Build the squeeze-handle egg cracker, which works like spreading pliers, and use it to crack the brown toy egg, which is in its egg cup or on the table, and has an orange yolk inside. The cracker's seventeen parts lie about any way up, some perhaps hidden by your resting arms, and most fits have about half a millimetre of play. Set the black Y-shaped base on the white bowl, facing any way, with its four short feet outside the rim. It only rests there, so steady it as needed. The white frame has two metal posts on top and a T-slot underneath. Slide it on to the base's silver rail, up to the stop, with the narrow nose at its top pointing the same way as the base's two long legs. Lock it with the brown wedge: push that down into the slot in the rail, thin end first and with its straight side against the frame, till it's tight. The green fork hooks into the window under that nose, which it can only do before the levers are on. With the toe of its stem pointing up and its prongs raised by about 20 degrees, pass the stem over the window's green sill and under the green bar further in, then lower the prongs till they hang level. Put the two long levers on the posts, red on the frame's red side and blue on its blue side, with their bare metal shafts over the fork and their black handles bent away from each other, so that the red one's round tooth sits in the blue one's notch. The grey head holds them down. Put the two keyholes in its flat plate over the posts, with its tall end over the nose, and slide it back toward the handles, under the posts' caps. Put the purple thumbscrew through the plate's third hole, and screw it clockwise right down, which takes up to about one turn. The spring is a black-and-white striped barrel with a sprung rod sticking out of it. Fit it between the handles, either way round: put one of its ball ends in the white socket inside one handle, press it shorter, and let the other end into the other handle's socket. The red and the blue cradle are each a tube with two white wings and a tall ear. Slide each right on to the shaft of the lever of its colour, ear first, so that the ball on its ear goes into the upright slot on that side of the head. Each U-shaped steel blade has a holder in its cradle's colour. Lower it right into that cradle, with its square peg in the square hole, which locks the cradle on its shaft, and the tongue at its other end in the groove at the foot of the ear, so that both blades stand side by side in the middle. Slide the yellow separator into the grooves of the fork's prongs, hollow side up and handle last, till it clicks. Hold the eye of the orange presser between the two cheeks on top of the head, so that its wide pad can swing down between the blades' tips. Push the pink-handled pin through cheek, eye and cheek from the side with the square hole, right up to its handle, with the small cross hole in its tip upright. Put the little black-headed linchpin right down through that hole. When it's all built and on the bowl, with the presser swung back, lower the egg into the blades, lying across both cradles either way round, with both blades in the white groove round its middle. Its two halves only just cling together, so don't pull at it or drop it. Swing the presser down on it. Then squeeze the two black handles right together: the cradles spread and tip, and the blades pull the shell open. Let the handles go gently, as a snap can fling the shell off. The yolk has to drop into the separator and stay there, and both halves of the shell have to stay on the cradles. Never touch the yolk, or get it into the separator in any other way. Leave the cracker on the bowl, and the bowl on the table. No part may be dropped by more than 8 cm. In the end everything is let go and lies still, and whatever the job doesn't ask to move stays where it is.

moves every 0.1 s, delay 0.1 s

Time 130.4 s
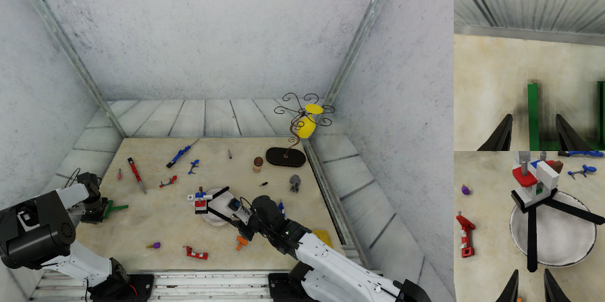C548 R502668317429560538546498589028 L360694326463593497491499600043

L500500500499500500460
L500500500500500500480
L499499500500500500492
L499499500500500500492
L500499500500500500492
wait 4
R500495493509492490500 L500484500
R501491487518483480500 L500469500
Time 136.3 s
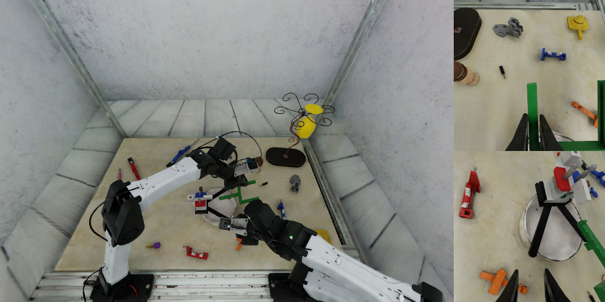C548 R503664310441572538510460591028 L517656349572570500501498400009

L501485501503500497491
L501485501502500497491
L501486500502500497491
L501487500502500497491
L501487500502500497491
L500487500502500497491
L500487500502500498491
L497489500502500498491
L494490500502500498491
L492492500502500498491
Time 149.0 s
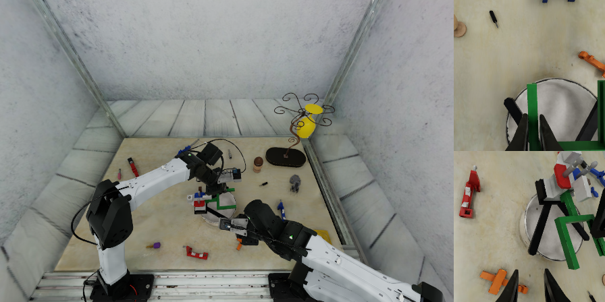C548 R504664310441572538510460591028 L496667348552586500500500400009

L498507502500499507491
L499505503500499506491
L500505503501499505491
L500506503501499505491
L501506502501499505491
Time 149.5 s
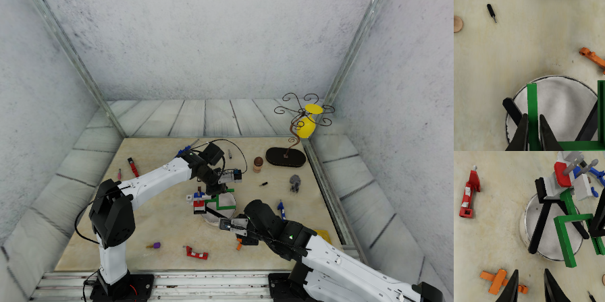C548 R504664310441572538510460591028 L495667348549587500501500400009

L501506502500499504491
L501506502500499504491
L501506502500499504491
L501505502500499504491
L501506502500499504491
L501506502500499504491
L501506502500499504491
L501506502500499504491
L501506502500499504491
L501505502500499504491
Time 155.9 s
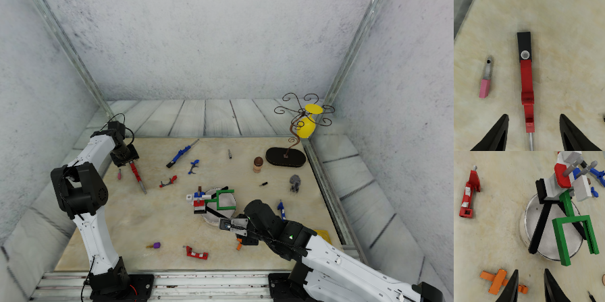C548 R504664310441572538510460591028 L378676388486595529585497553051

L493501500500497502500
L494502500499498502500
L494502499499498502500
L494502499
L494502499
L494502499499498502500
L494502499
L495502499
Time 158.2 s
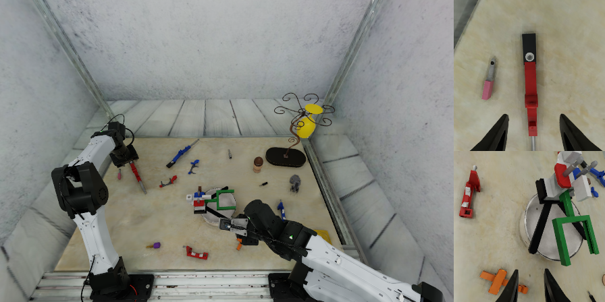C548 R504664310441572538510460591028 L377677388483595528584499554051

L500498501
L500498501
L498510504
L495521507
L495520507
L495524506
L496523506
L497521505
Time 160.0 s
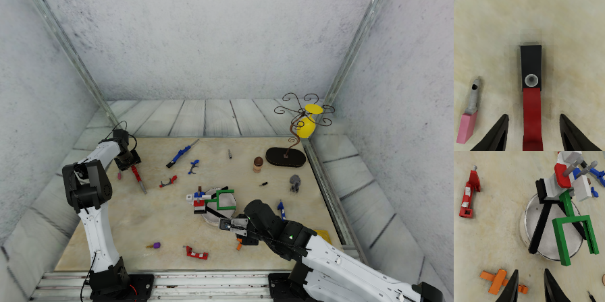C548 R504664310441572538510460591028 L373691394483594529583498556051

L502506498
L502505498
L502505497
L502505497
L502505497
L502505497
L502505497
L502505498
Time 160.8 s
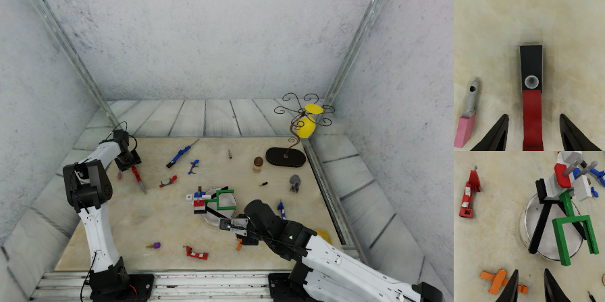C548 R504664310441572538510460591028 L373692394483594529583498556051

L502503499
L502501500
L502501500
L502501500
L502501500
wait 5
L501501500500500499460
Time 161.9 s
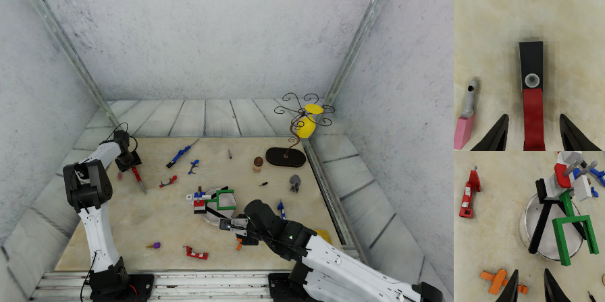C548 R504664310441572538510460591028 L373693393483594528584499555051

L501500500500500499460
L501500500500500499469
L501500500500500499482
L501500500500500499483
L501500500500500499483
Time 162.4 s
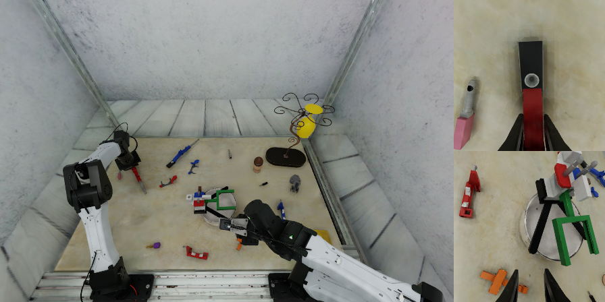C548 R504664310441572538510460591028 L373693393483594528584499555018

R490486509511492495500 L501486500
R480472517522484489500 L501471500
R470458525531477485500 L514460497500498496490
R466451529536475483500 L527453495502495493490
R466451529538475481500 L552456486501491486490
R465453529539476479500 L573452479502487480490
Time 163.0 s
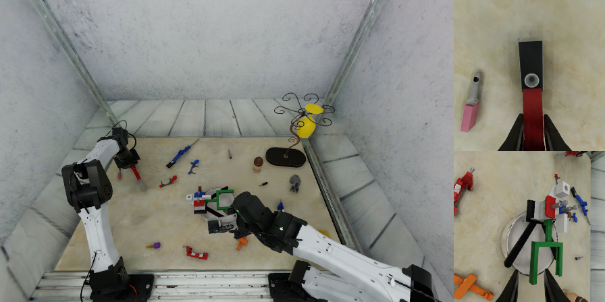C548 R494654315442570542482439577028 L376689392486596525582497557018

R463454528539477478500 L587448473501484477490
R463455527540477477500 L590449466500481475490
R463458526540478476500 L584453460496478474490
R463461525540479475500 L579458453492476474490
R468475526530486481500 L575460447489475475490
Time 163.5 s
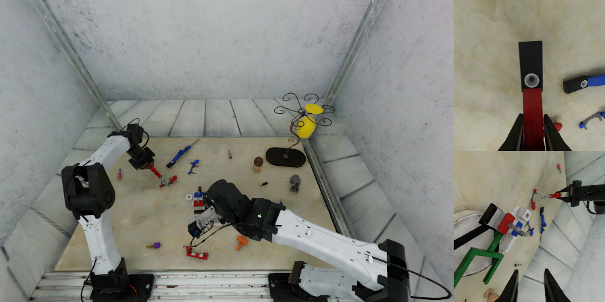C548 R479640323444564554444424533028 L407677381507597521569480570018

R472487527520492488500 L574461442486475476490
R484495521512497494500 L571459437484475477490
R491494514508499498500 L568459433482475478490
R496490508506501500500 L563460428478475480490
R497490507504501501500 L560460424475475481490
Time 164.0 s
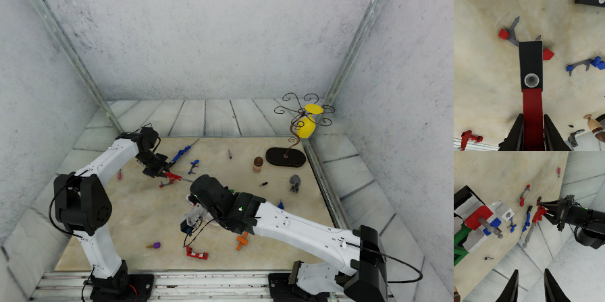C548 R471638329447561559431429511028 L434667361528596509543480588018

R498491507503502501500 L540468445481481487490
R498491507503502502500 L522477464487486492490
R498492507502502502500 L508484482493491495490
R498493507502502502500 L502488488496494497490
R498493507502502502500 L502488489497496497490
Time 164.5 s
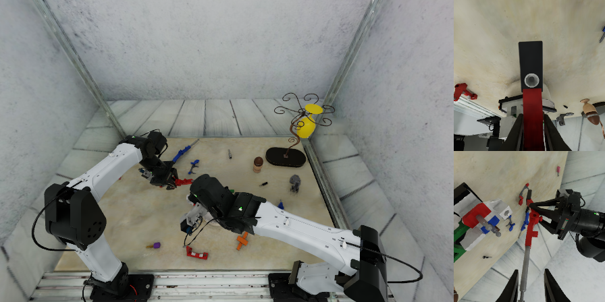C548 R471638329447560559430429510028 L447660347538592498526491596018

R498493506502502502500 L502487490498497498490
R498493506502502502500 L501487490498498498490
R498493506502502502500 L501487490498498498490
R498493506502502502500 L501487490499498498490
R498493506502502502500 L501487490499498498490
R498493505 L501487491
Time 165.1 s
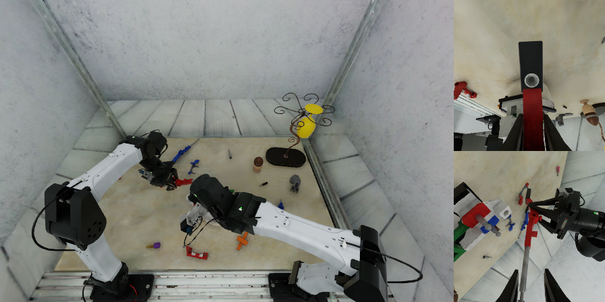C548 R471637329447560560431429510028 L447660347538592498525492597018

R498495504 L501487491
R499499503 L501487491
R499501502 L501487491
R500501502 L501487491
L501487491
L501488491
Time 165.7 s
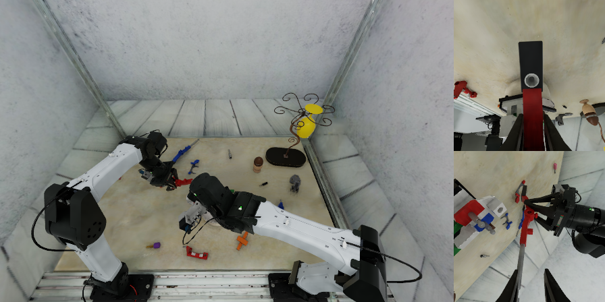C548 R471636330446558561432428509028 L447660347539592498524492597018

L501491493
L501495496
L501499498
hold
hold
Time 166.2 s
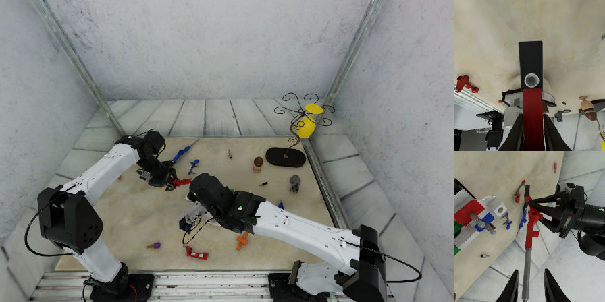C548 R471636330446558561432428509028 L447657345540592498523492597018

hold
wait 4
R499502502501500501500
R498504504501501502500
R498507506501501503500
R498512506501501502500
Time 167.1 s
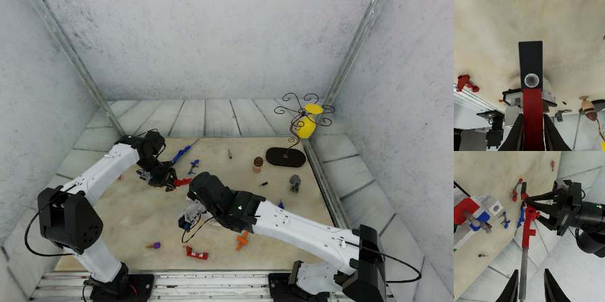C548 R470635331445556562433426509028 L447657345540592498523493597018

R499516506500501502500
R499516504
R500512502
R500510499
R500509497
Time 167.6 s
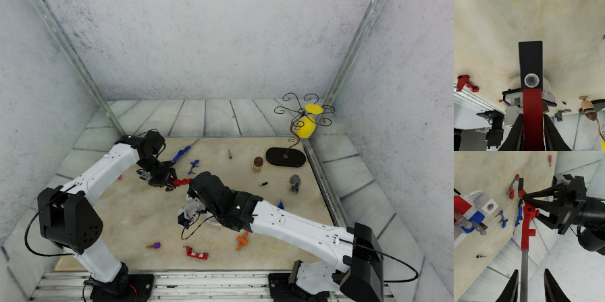C548 R469636334445553564436424509028 L447657345540592498523492597018

R501511497
R501511497
R501512497
R501512497
R501512497
R501512496
R501512496
R501512497
R501512497
R501512496
R501512496
R501512496
R501512496
R502512497
R501510497
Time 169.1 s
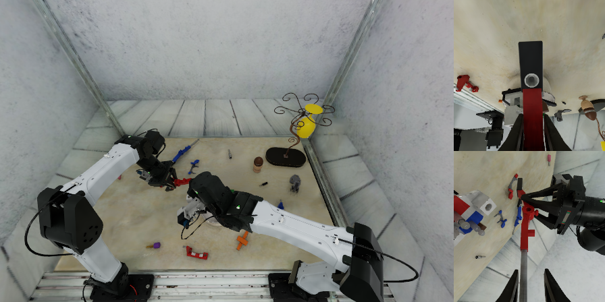C548 R469637334445553564436424509028 L447657345540592498523492597018

R500506497
R500504498
R500504498
R500504498
R500504498
R500504498
R500503498
R500501498
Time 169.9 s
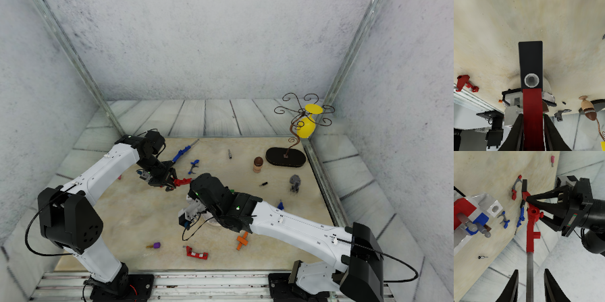C548 R470638334446554564435424509028 L447657345540592498523492597018

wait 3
R495504505
R491507510
R490508510
R489506511
R489499511
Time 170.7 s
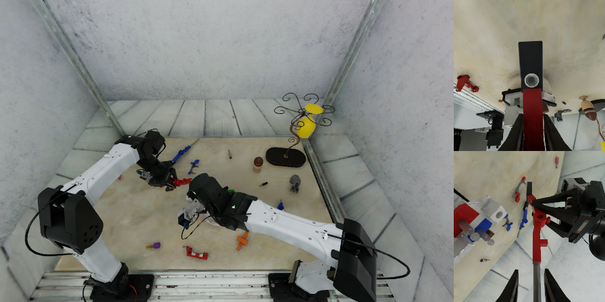C548 R468643335447557563434426511028 L447657345540592498523492597018

R489496511
R489494511
R491490509502500502500
R491489509502500502500
R491491510503500502500
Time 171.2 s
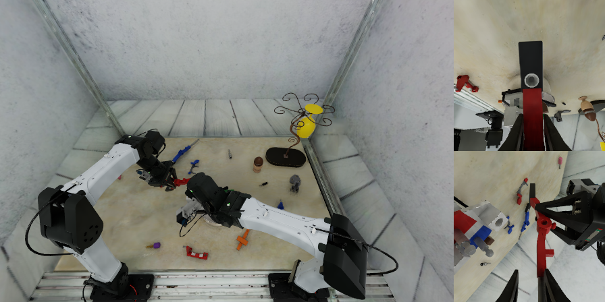C548 R466646338447557562434426512028 L447657345540592498522493597018

R491494511503500502500
R493494509
R494492507
R496490505
R496490504
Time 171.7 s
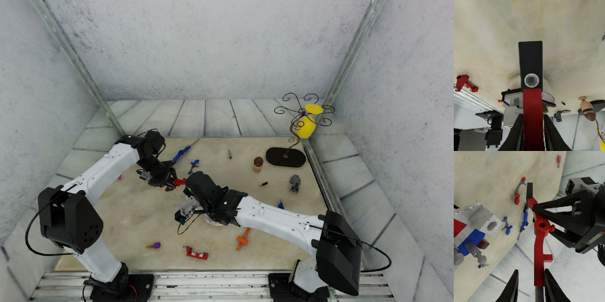C548 R464646340447557563435425512028 L447657345540592498522493597018

R496490504
R496490504
R496490504
R497492504
R498495502
hold
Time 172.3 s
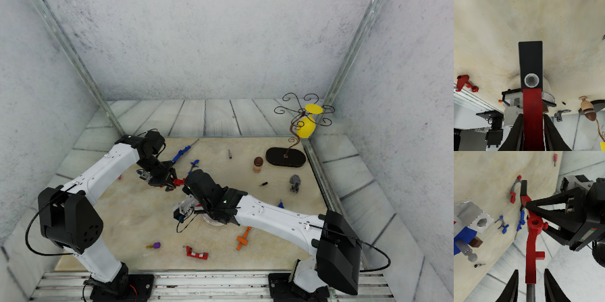C548 R463644341446555564435424510028 L447657345540592498523493597018

hold
hold
R500500500500500500472
R500500500500500500472
R499499500500500500490
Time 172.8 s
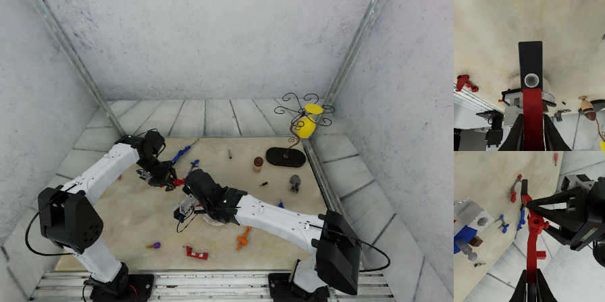C548 R464644341446555564435425510011 L447657345540592498523493597018

R499499500500500500490
R499499500500500500490
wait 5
L499500500500500500516
L499500500500500500516
L499500499500500500514
hold
hold
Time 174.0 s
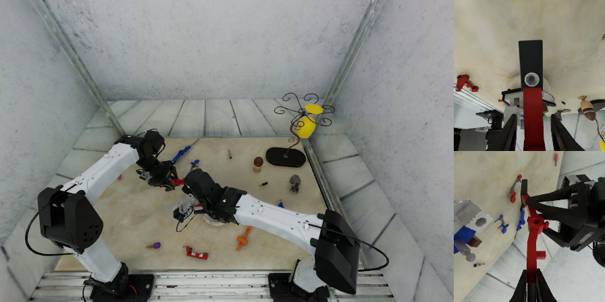C548 R463644341446555564435425510010 L447657345540591498522492597032

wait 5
R507501500486501508490 L495490500
R514502499473502514490 L491481500
R521502496462503519490 L488471501
R522499490457504522490 L485467502
R520497479454504524490 L488479499
R518496472453504524490 L493493496496500501500
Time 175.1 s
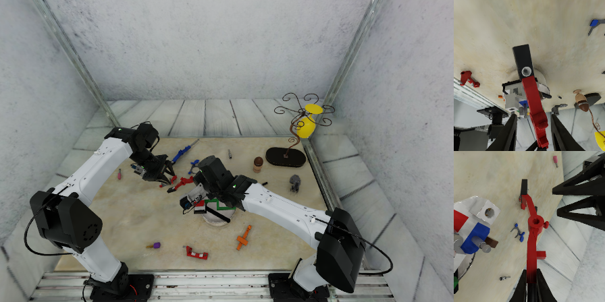C548 R470646344440564548450423541010 L444647346541591501523489597032

R518496468451504524490 L497503495495501501500
R518495466451505524490 L499505498496500501500
R519494465450505523490 L499505501
R519494463449505523490 L499504502
R519497461448505522490 L499504502
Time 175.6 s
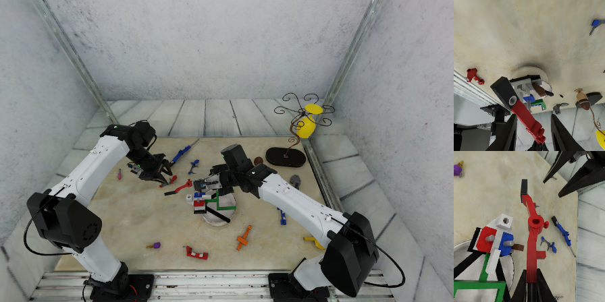C548 R479643340425563522479446582010 L443646345541591499523491597032

R519500460446504521490 L499504503
R514507464456502517490 L500504503
R509512469467500513490 L500504503
R503509474479498509490 L499504503
R500500481488497507490 L499504503
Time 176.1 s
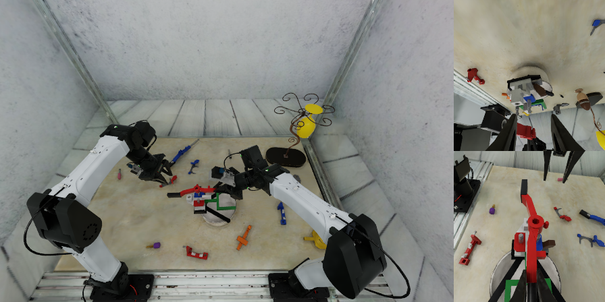C548 R487646334415553501496491599010 L443646344540591499523491597032

R498493487495496506490 L500504503
R498493488497496505490 L500504503
R499495489498497504490 L500504503
R499495490498497504490 L499504503
R500495490498497504490 L500504503
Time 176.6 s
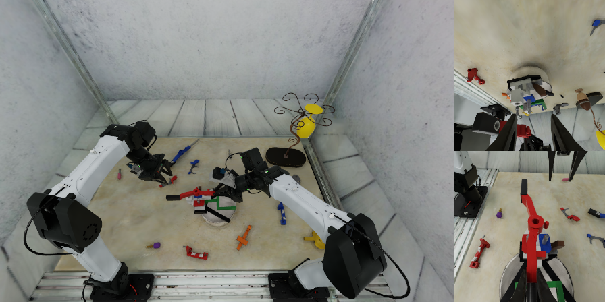C548 R486646332414550498496496600010 L443646344540591498523491597032

R500496489498497503490 L500504503
R500496489498497503490 L500503503
R500497489498497503490 L499503503
R501496490498497503490 L499503503
R501497490498497503490 L499503503
R500497489498497503490 L500503503
R500497489498497503490 L500503503
R500497489498497503490 L499503503
R501497490498497503490 L499503503
R500497489499497503490 L500503503
R500497489498497503490 L500503503
R500497489498497503490 L499503503
R501497490498497503490 L499503503
R501497490498497503490 L500503503
R501497489498497503490 L499503503
R500497489498496503490 L500503503
R500497489498496503490 L499503503
R500497489498496503490 L500503503
R501500490499497502490 L499503503
R501503491499497502490 L499503503
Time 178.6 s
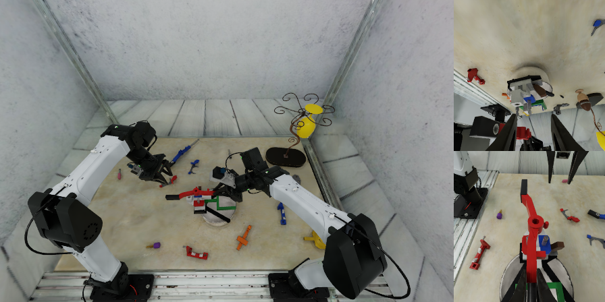C548 R486646332413549498496496600011 L443646345540591498523492597033

R502507492499497501490 L499503503
R502507494500497501490 L500503503
R501504494500497502490 L500503503
R501503495500497502490 L499502502
R501502495 L499501502
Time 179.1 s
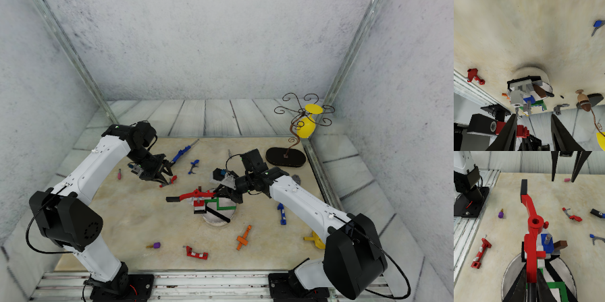C548 R486647331413549497495497600011 L443647345540591498523492597033

R501502495 L499501502
R501502495 L499501502
R501502495 L499501502
R501502495 L499501502
R501502495
R501502496
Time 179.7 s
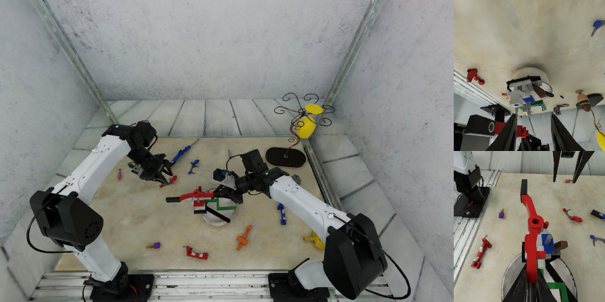C548 R486647331413549496494497600011 L443647345540591497523492597033

R500500497
hold
hold
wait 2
R500503499501502500490
R500506498501503500490
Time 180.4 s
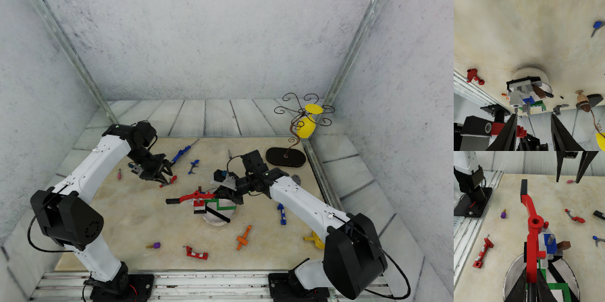C548 R486648330412548495493497600011 L443647345540592497523493597033

R501507498501505500490
R501504502501505500490
R500501504501505499490
R499500505501504499490
R499501504501503498490
